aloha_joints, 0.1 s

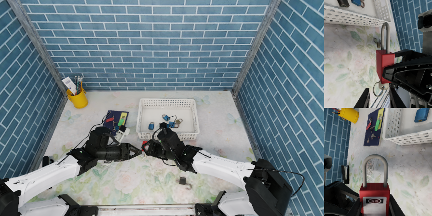R joints 48 76 41 -1 -6 57, 243 1 151, 45 68 -58, 10 -69 -72, 38. L joints -33 69 33 0 36 -45, 217 42 153, 22 -85 -48, -24 -53 81, 30. Camera -130 -51 868, 64 -2 -77, -1 -100 1
[-0.582, 1.204, 0.568, -0.001, 0.633, -0.788, 0.32, 0.845, 1.325, 0.717, -0.010, -0.099, 0.999, 0.41]

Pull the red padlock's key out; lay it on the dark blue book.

[-0.583, 1.207, 0.568, 0.047, 0.669, -0.814, 0.33, 0.841, 1.315, 0.737, -0.045, -0.042, 1.114, 0.00]
